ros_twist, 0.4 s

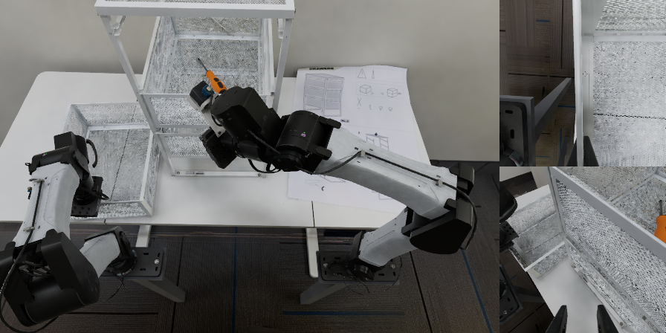R 197 71 321, 52 61 -59, 77 -64 1, 29. L 121 401 82, -2 25 -97, 100 7 0, 3. Camera -166 -11 828, 50 -1 -87, 2 -100 2

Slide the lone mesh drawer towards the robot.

right_twist: {linear: {x: 0.000, y: 0.000, z: 0.000}, angular: {x: 0.00, y: 0.00, z: 0.00}}
right_gripper: {position: 0.030}
left_twist: {linear: {x: -0.014, y: -0.020, z: 0.001}, angular: {x: 0.00, y: 0.00, z: 0.11}}
left_gripper: {position: 0.000}
